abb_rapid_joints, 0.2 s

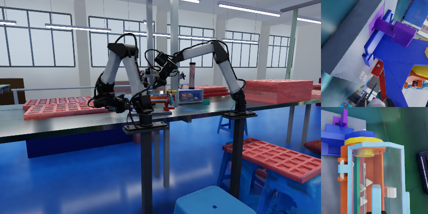R joints 60 116 101 -36 18 -28, 316 127 178, 58 36 -73, 82 -25 52, 8. L joints 30 109 49 -46 69 -6, 288 295 65, 38 -86 -35, 49 -14 86, 18. Camera -882 649 288, 89 -42 -18, -43 -90 0
T_ROB_R: MoveAbsJ [60.0,116.3,101.3,-35.9,18.4,-28.5], vmax, fine, tool0;
T_ROB_R: g_MoveTo 7.8;
T_ROB_L: MoveAbsJ [29.8,108.6,48.8,-46.3,68.7,-5.7], vmax, fine, tool0;
T_ROB_L: g_MoveTo 17.9;

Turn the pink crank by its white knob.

T_ROB_R: MoveAbsJ [60.0,117.3,101.2,-36.1,18.0,-27.5], vmax, fine, tool0;
T_ROB_R: g_MoveTo 0.0;
T_ROB_L: g_MoveTo 12.8;
